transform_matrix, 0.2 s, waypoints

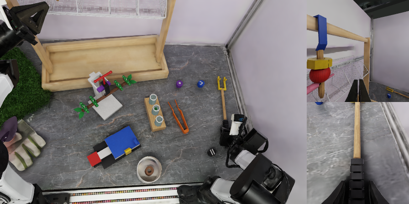R 261 -454 14, 74 -9 -67, -13 -99 0, 38. L 485 216 449, 51 -77 37, -83 -55 -1, 0. Camera 5 -6 865, 42 -13 -90, -6 -99 11
right matrix: 0.663 -0.127 0.738 0.261 -0.087 -0.992 -0.093 -0.454 0.743 -0.003 -0.669 0.014; gripper: 0.038
left matrix: -0.210 -0.833 0.511 0.485 0.307 -0.553 -0.775 0.216 0.928 -0.006 0.372 0.449; gripper: 0.000

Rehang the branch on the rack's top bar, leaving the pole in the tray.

right matrix: 0.651 -0.127 0.749 0.265 -0.082 -0.992 -0.097 -0.455 0.755 0.002 -0.656 0.018
left matrix: -0.210 -0.833 0.511 0.485 0.306 -0.553 -0.775 0.216 0.929 -0.006 0.371 0.449
